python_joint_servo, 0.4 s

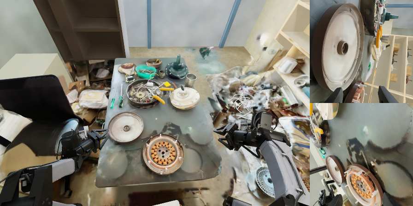R joints -21 72 60 -53 -37 37, 299 -310 187, 53 46 -72, -55 -46 -70, 51. L joints 8 87 27 34 45 -71, 364 246 106, 72 -61 -33, 27 -20 94, 46. Camera -43 16 825, 65 -4 -76, -4 -100 2
right.servo_j([-0.365, 1.260, 1.050, -0.922, -0.652, 0.652])
right.gripper.move(0.051)
left.servo_j([0.141, 1.522, 0.468, 0.592, 0.787, -1.246])
left.gripper.move(0.046)

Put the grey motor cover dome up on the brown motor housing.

left.servo_j([0.132, 1.738, 0.402, 0.865, 0.775, -1.250])
left.gripper.move(0.045)
